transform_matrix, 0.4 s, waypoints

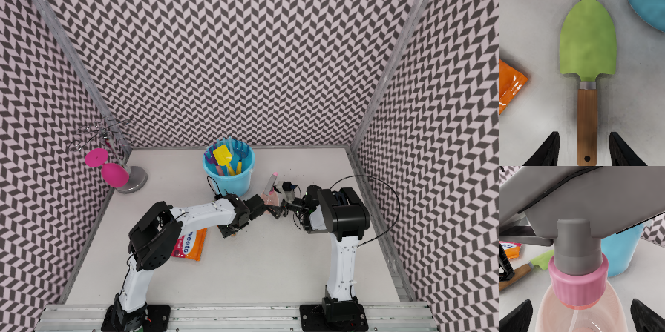R 402 -127 79, 40 91 -10, 91 -40 -2, 92. L 300 33 40, 34 26 -90, 55 -83 -3, 48. Camera -107 -58 881, 64 1 -77, 0 -100 -1
right matrix: 0.061 0.915 0.399 0.402 0.083 -0.403 0.911 -0.127 0.995 -0.023 -0.101 0.079; gripper: 0.092
left matrix: 0.763 0.550 0.340 0.300 0.487 -0.835 0.258 0.033 0.425 -0.031 -0.905 0.040; gripper: 0.048

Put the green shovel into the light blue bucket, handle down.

right matrix: 0.058 0.916 0.397 0.392 0.083 -0.401 0.912 -0.149 0.995 -0.020 -0.099 0.086; gripper: 0.093
left matrix: 0.767 0.543 0.342 0.312 0.491 -0.840 0.231 0.035 0.412 -0.009 -0.911 0.015; gripper: 0.047
